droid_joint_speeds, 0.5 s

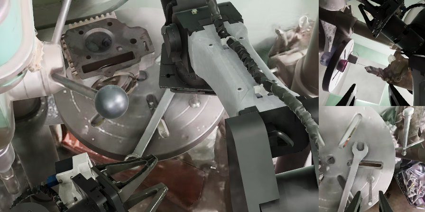R joints 14 114 88 -45 7 19, 442 -147 535, 34 -4 -94, -11 -99 0, 27. L joints -52 95 20 75 1 -113, 249 -82 611, 61 -79 -1, 32 23 92, 49. Camera -115 -89 1386, 52 0 -86, -2 -100 -1

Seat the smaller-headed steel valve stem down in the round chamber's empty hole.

[0.00, -0.03, -0.03, 0.01, -0.01, 0.01, 1.00, 0.00, 0.00, 0.00, 0.00, 0.00, 0.00, 0.46]
